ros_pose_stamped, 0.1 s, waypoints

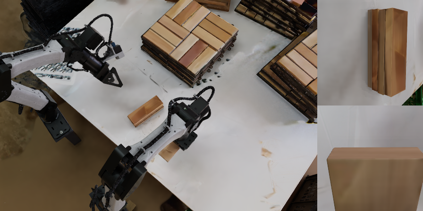R 334 -181 99, -2 -1 -100, 20 -98 0, 45. L 279 139 129, 34 -66 -67, 1 -71 70, 93. Camera 112 -355 1125, 22 30 -93, 80 -60 0
right_pose: {position: {x: 0.3338, y: -0.1811, z: 0.0990}, orientation: {x: 0.995, y: 0.103, z: -0.012, w: 0.003}}
right_gripper: {position: 0.0451}
left_pose: {position: {x: 0.2786, y: 0.1394, z: 0.1294}, orientation: {x: 0.912, y: 0.069, z: 0.157, w: 0.373}}
left_gripper: {position: 0.0934}

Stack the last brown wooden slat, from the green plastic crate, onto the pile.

right_pose: {position: {x: 0.3356, y: -0.1556, z: 0.1139}, orientation: {x: 0.996, y: 0.086, z: -0.002, w: 0.002}}
right_gripper: {position: 0.0316}
left_pose: {position: {x: 0.2789, y: 0.1391, z: 0.1296}, orientation: {x: 0.913, y: 0.069, z: 0.155, w: 0.372}}
left_gripper: {position: 0.0936}
